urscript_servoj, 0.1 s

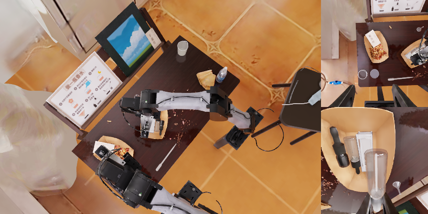R joints 38 128 119 -77 9 -87, 367 28 93, 12 -9 -99, 82 57 5, 19. L joints 12 76 99 -86 7 12, 269 270 302, 46 -1 -89, -2 -100 0, 59. Camera 128 215 1230, 18 -20 -96, -75 -67 0
servoj([0.6682, 2.2367, 2.0698, -1.3490, 0.1606, -1.5132]) # right
rq_move(202) # right
servoj([0.2149, 1.3316, 1.7360, -1.5008, 0.1219, 0.2037]) # left
rq_move(91) # left

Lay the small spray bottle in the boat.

servoj([0.6762, 2.2239, 2.0912, -1.3197, 0.1824, -1.5244]) # right
rq_move(255) # right
rq_move(89) # left
